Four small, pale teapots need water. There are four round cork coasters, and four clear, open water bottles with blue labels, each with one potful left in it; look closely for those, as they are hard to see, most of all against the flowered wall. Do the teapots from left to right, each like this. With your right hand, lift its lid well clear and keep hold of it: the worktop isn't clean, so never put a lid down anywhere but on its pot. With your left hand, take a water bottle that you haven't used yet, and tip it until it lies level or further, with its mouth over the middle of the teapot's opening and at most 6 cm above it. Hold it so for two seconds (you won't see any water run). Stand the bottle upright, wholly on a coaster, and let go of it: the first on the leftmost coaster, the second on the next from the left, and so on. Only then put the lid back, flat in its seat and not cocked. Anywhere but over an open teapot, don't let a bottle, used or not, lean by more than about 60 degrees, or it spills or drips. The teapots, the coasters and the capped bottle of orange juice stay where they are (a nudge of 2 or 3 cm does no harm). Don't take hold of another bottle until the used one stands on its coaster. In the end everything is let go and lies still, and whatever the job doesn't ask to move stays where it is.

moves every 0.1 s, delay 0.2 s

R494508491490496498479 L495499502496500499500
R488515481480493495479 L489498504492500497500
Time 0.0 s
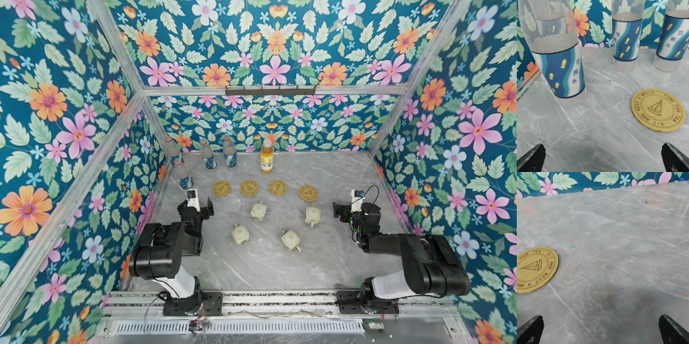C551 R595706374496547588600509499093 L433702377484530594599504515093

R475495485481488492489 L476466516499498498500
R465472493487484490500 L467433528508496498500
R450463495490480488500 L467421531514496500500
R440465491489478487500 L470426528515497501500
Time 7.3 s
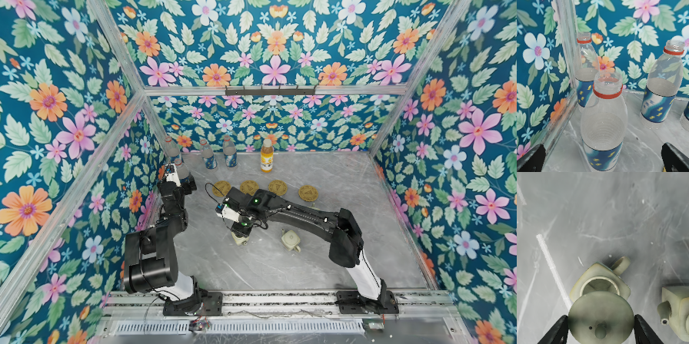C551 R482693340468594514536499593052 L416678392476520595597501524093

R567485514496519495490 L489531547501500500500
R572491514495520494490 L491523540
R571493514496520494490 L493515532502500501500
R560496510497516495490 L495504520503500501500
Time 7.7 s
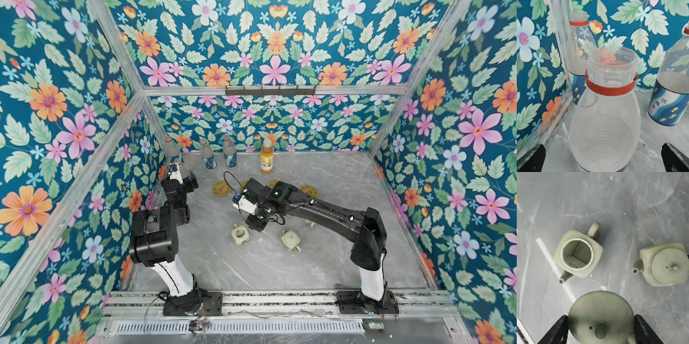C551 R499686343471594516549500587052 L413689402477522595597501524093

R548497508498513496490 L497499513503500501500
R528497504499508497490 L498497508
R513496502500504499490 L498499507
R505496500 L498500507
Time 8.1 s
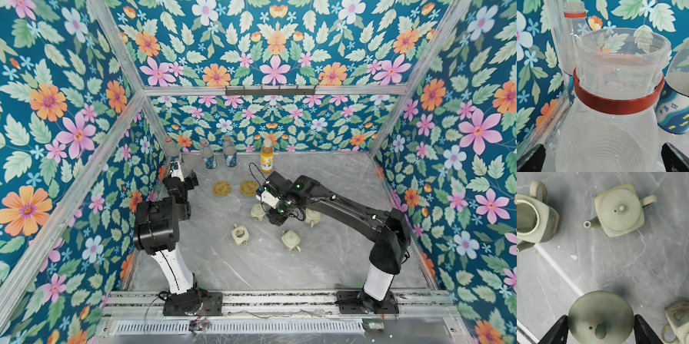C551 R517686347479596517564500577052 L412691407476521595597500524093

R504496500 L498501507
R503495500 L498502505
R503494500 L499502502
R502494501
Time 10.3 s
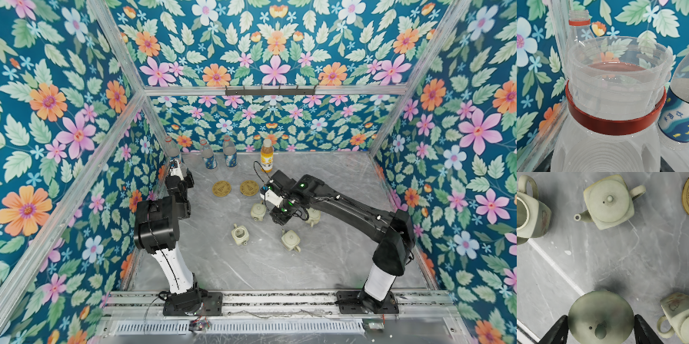C551 R520685347480597517566500576052 L410688408473518595596502527061

L539488442486483512490
L545500435482483513490
L546511429479485515490
L544516426477486517490
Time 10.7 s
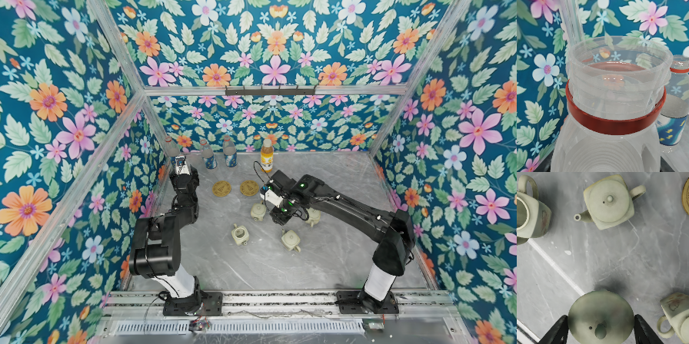C551 R520685347480597517566500576052 L422674397462514591592513537061

L538522422476488519490
L535526420476490521490
L529530417477496523490
L524531416478501524490
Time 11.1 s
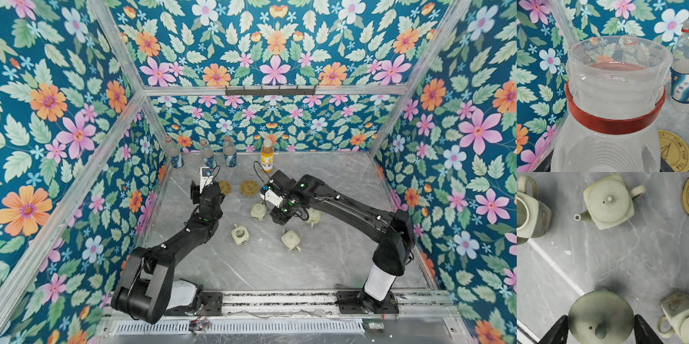C551 R520685347480597517566500576052 L447673375457522588588533534061

L515530419481506524490
L508528423484510524490
L500530434487512524490
L496532444490513524490
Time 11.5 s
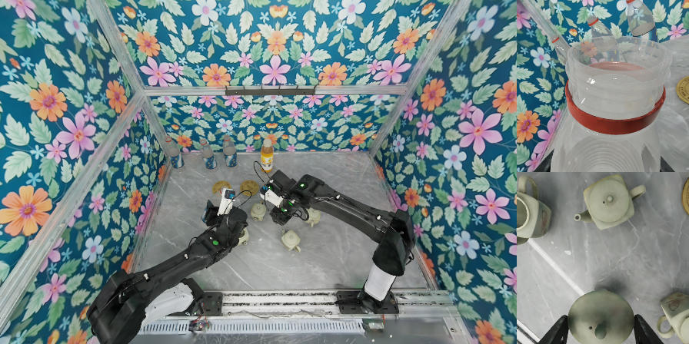C551 R520685347480597517566500576052 L463677353468528590585550515061

L486537461489508531490
L479540473488503537490
L472536483488498543490
L468530487488497547490
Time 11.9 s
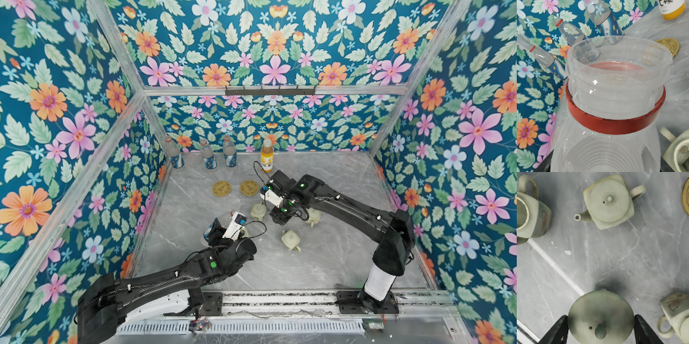C551 R520685347480597517566500576052 L468684340479533592577563496061

L468518488489498547490
L469505489491498545490
L473494491492499545490
L477488493492500545490
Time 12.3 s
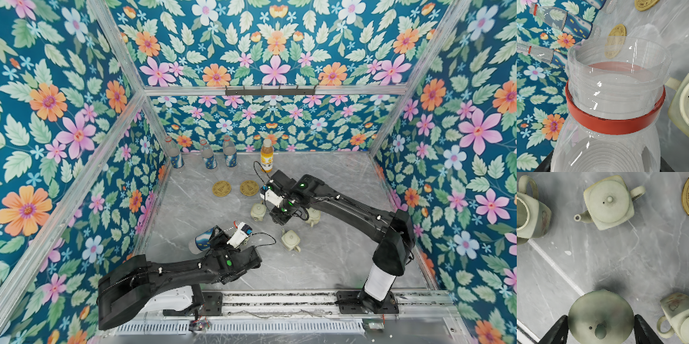C551 R520685347480596517566500576052 L463695337465536586547586483061

L481484495493501543490
L486481496493502542490
L492481498495503535490
L496482500496503530490
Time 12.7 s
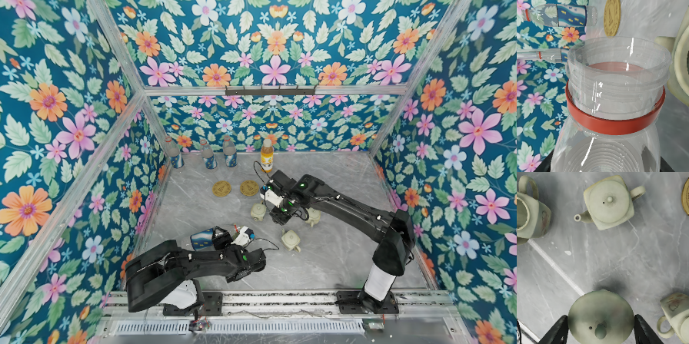C551 R520685347480596517566500576052 L461697337453532582517595472061

L494482499499503522490
L491483498500503518490
L489484497501504515490
L490484498501504514490
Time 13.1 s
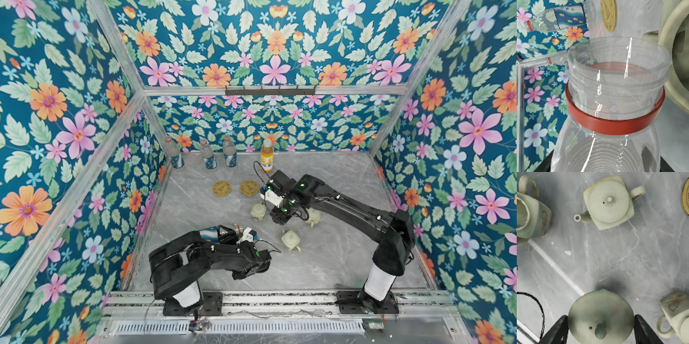C551 R520685347480596517566500576052 L463696337447528580500594467061

L490485498501504514490
L490485498501504513490
L490487497500503513490
L490490496499502511490
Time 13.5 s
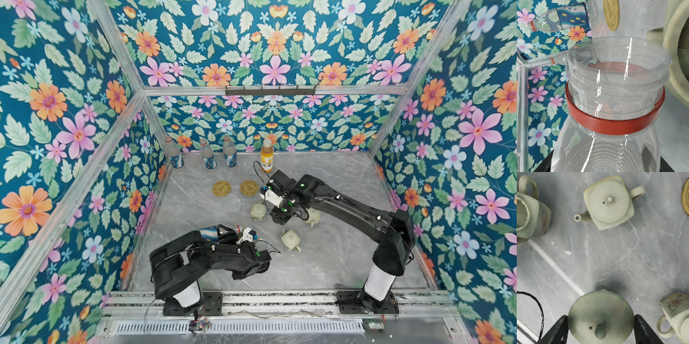C551 R520685347480596517566500576052 L463695338447526581498595468061

L491493496498501509490
L493496497498500506490
L495498498498500504490
L497499499
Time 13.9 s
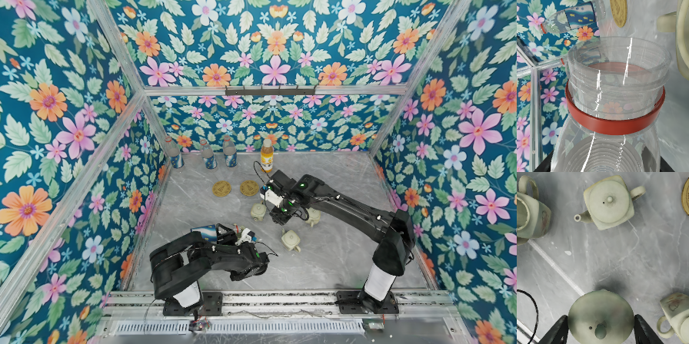C551 R520685347480596517566500576052 L461693337448521582489594469061

hold
hold
hold
hold
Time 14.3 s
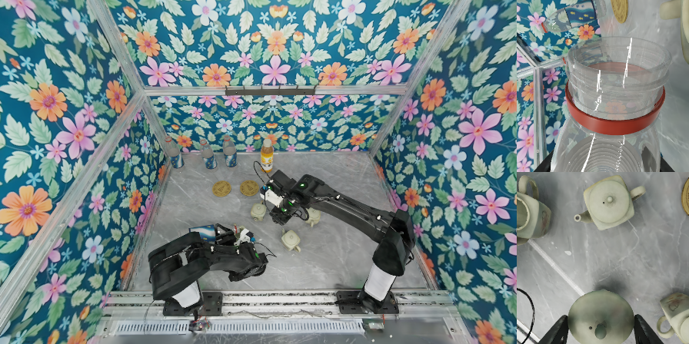C551 R520685347480596517566500576052 L461692337447521582487594468061

hold
hold
hold
hold
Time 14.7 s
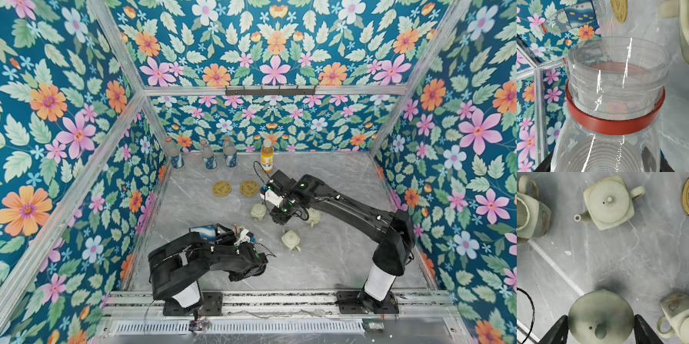C551 R520685347480596517566500576052 L461692337447521582486594468061

hold
hold
hold
hold
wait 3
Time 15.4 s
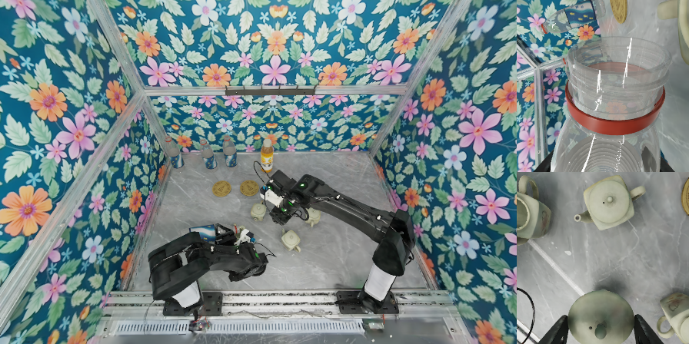C551 R520685347480596517566500576052 L461692337447521582486594468061

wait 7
L504502501503500489490
L507504502506500479490
L507501503509500469490
L507497503511500465490
L509496503511500463490
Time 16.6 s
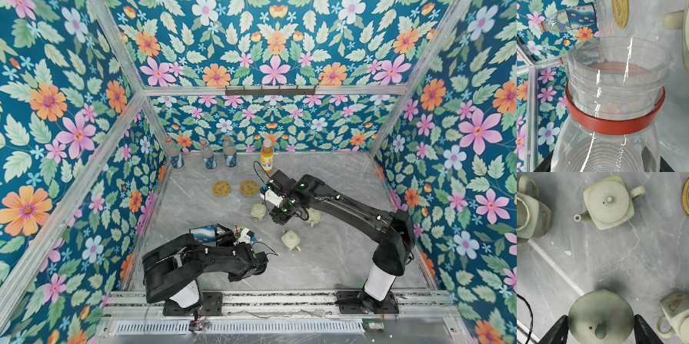C551 R520685347480596517566500576052 L461692337450524583498596471061

L510495504511500463490
L511496504510500465490
L512495504510500466490
L513489505510500467490
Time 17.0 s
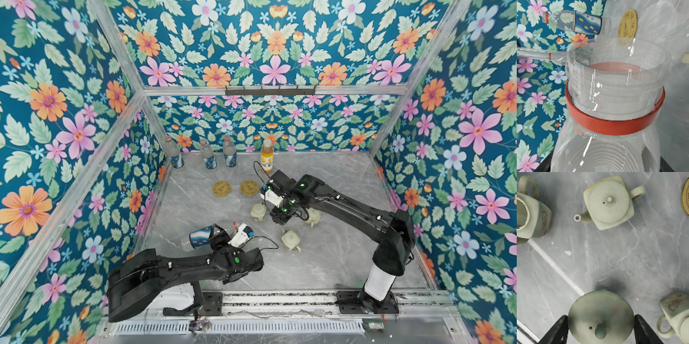C551 R520685347480596517566500576052 L462690337460531587533593483061

L512483505511501466490
L517470511514501463490
L521460517516501462490
L523453535517497465490
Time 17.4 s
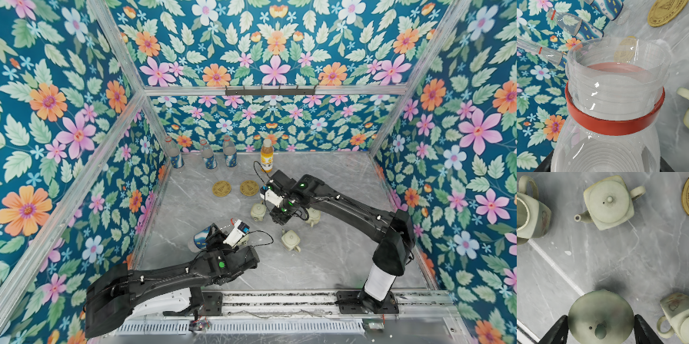C551 R520685347480596517566500576052 L464686337473533591565575493061

L522449550517494467490
L520448566518495468490
L522446577521498467490
L515453583523502468490
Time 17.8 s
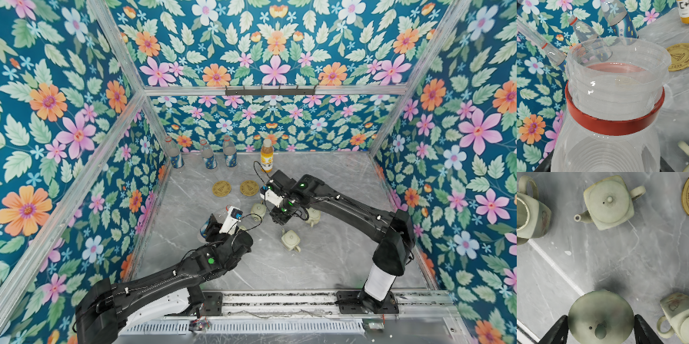C551 R520685347480596517566500576052 L465678347472529592582557507061

L511454586525506468490
L503462584525508471490
L499467580525509474490
L501468570524511477490
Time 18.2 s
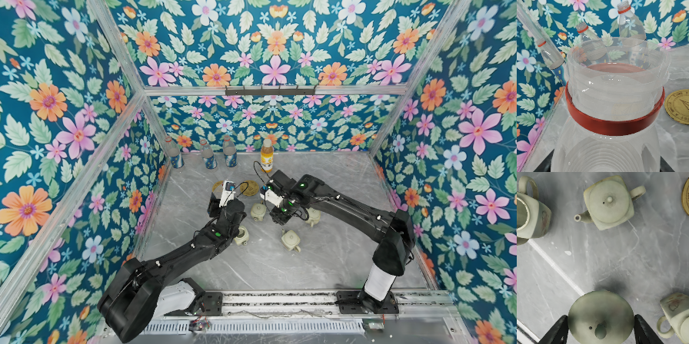C551 R520685347480596517566500576052 L461677373470527591592534520061

L504466562524512479490
L507463554525513480490
L507463550525513481490
L503471547522511484490
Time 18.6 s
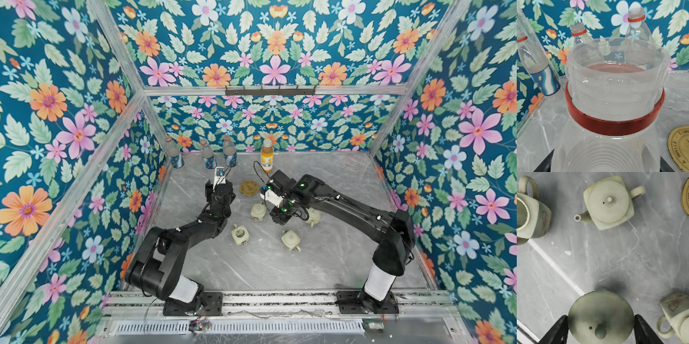C551 R520685347480596517566500576052 L456681389476526593596519520061

L499476545520509486490
L498485539516507490490
L499491533513506493490
L503483523512505494490
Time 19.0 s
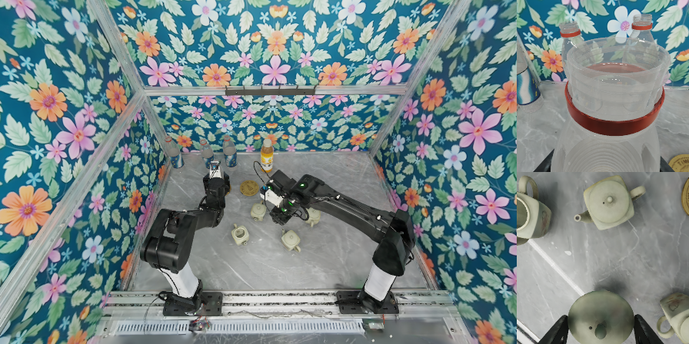C551 R520685347480596517566500576052 L453686401483523596598506516061

L506474517513504495490
L507474511512504497490
L507474510511504497490
L507474510511504497490
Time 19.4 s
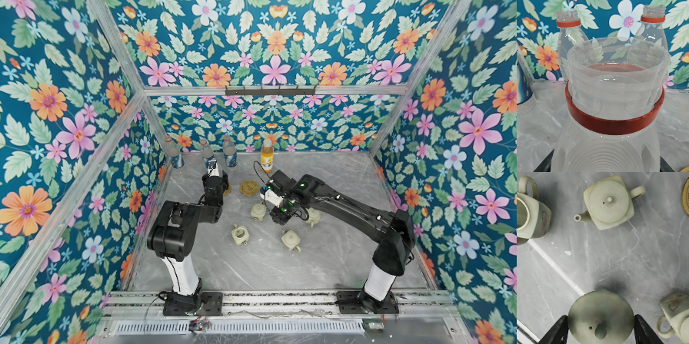C551 R520685347480596517566500576052 L452689406484523596599503516061

L506474510511503497490
L505475509511502498490
L503477507510501498490
L501481504508501499490
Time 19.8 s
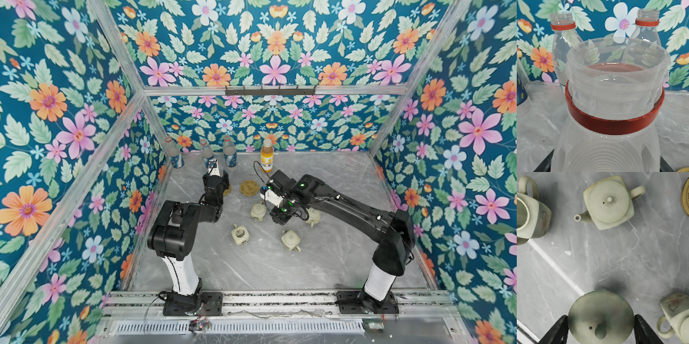C551 R520685347480596517566500576052 L453688407486521597599502514061

L500487502506500499490
L500492501504500500490
L499496501
hold
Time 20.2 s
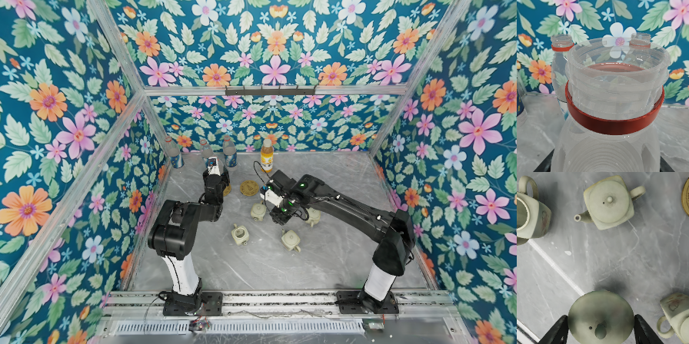C551 R520685347480596517566500576052 L453683408488515598599499512061

hold
L499502500
L500502500
hold
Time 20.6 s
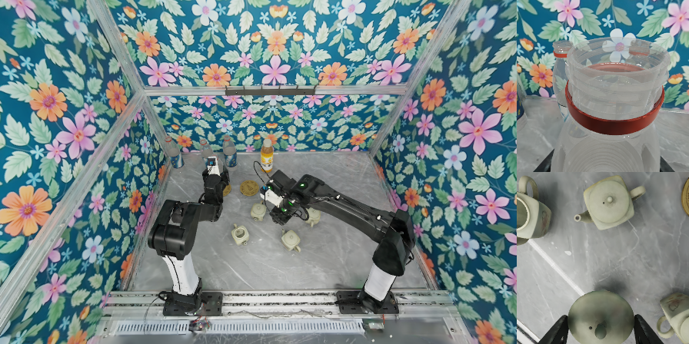C551 R520685347480596517566500576052 L453682409488513598599498513061

L500506500498500501490
L500510500497500501490
L500514500496500501490
L500517501495500501490
L500516500495500501490
L500516500495500501490
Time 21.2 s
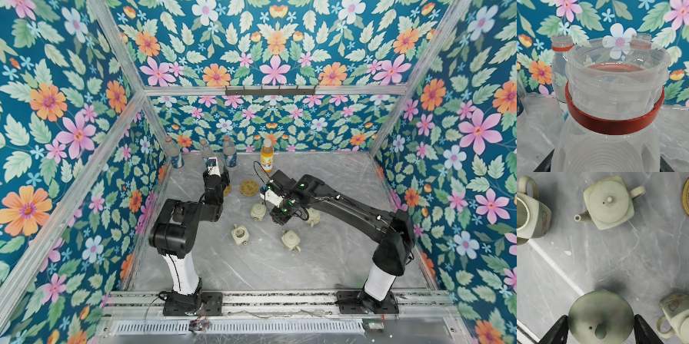C551 R520685347480596517566500576052 L453685409488515598599499513061

L500513500496500501490
L500512499496500501490
L500509499497500501490
L500506499
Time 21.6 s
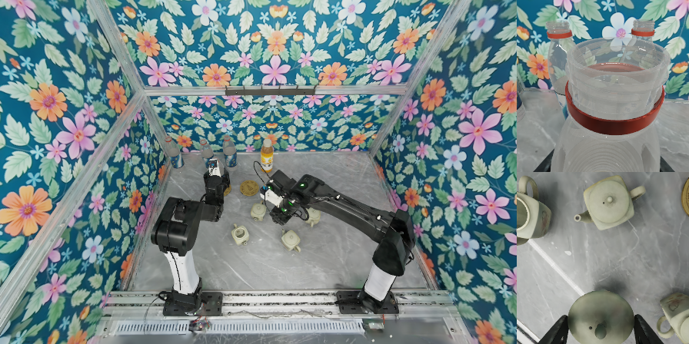C551 R520685347480596517566500576052 L453688409488517598599500513061

L500506499
L500506499
L500505499
L500504499
L500504499
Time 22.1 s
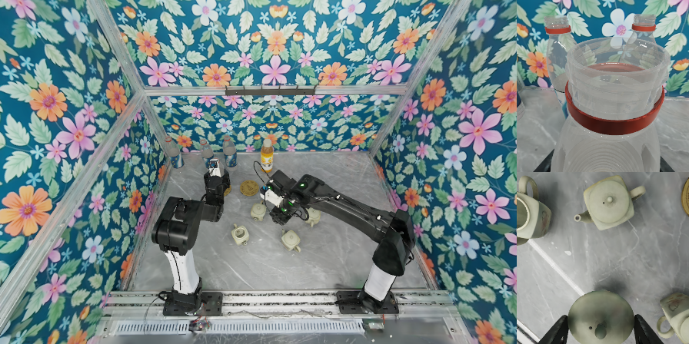C551 R520685347480596517566500576052 L453689409488518598599500513061

L500504499
L500503499
L500503499
L500503499
L500503499
L500503499
L500503499
L500503499
L500503499
L500503499
L500503499
L500503499
L500503499
L500503499
L500503499
L500502499
L500502499
L500502499
L500502499499500500532
L500503499499500500532
L500500500500500500522
L500494501
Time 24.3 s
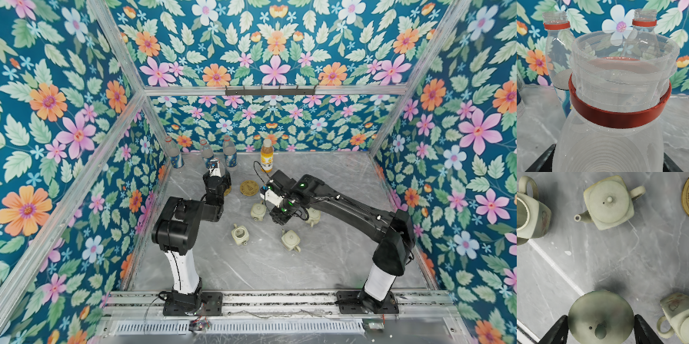C551 R520685347480596517566500576052 L453691409487520597599501513080

L500492501504500499500
L501492501504500499500
L500491484502499499500
L500489467500497500500
L505483452499500500500
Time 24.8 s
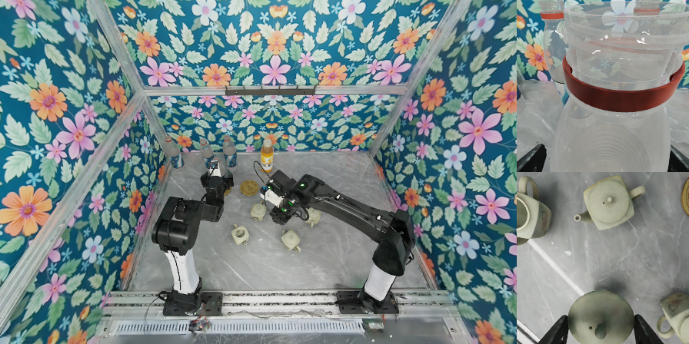C551 R520685347480596517566500576052 L453692408487522597599502513092

L510471449501502499500
L503470456502504499500
L491477464500503499500
R490500492497494497490 L472483479499501499500
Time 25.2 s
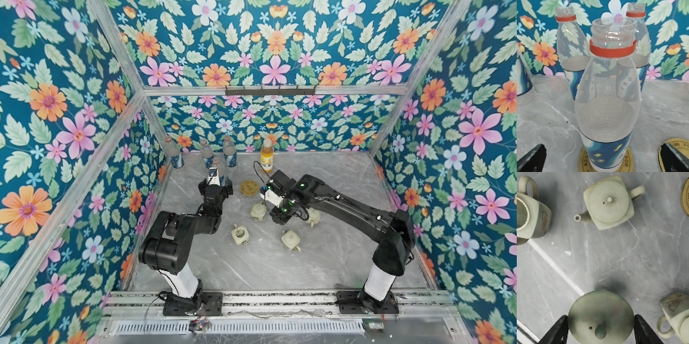C551 R520685347480596517566500576052 L455687394489522597599503510092

R480500485495489494490 L460485490499499499500
R457500483495483494490 L444486507498496500500
R442503478495478493490 L438488518498495500500
R436506479497478495490 L437487536498494500500
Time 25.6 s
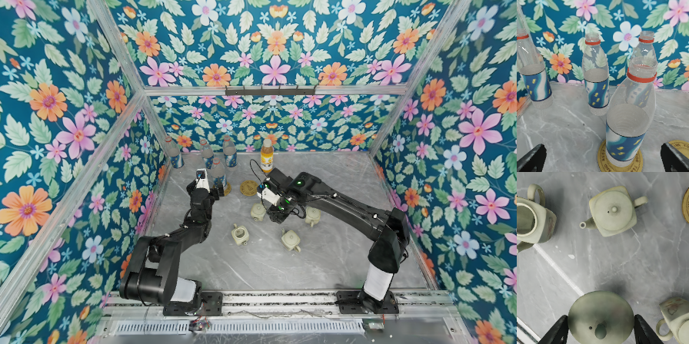C551 R515683347480597517562500578052 L444679387487519597599500513092

R438507481498479497490 L440486549499495500500
R448508485500483500490 L445493558498497500500
R453508489501486503490 L447496560498497500500
R473516487499490499490 L451496560500497501500
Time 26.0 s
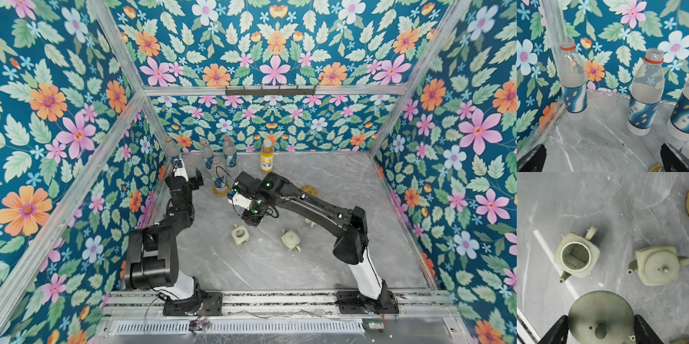C551 R491683344476596513545499589052 L420675398476520595597500524092

R487523486497492496490 L454495560502498501500
R498521487497495495490 L465501552
R501516490497496496490 L474507544501499501500
R501512491497497497490 L488507526
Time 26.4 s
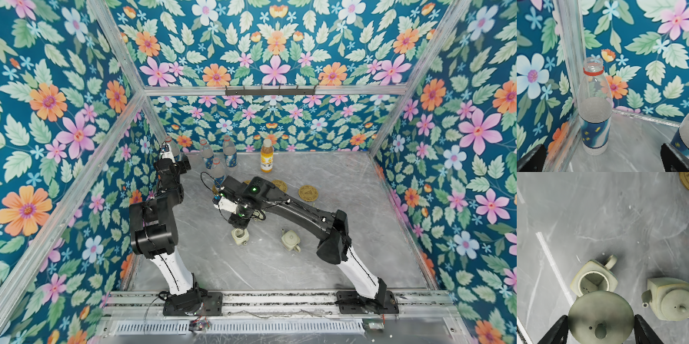C551 R481686343473596513537498593052 L403675418471520594596500529092

R500509492498497498490 L496502513
R500508492498497498490 L499496505
R500508492498497498490 L499492504
R499506493498498498490 L499492504
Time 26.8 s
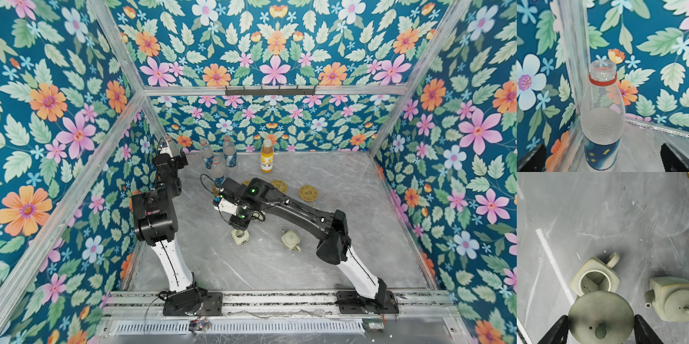C551 R482687342475596512536498593052 L398679426470520593595501530092

R499504495 L499492504
R500504497 L499493504
R501503499 L500497502
hold
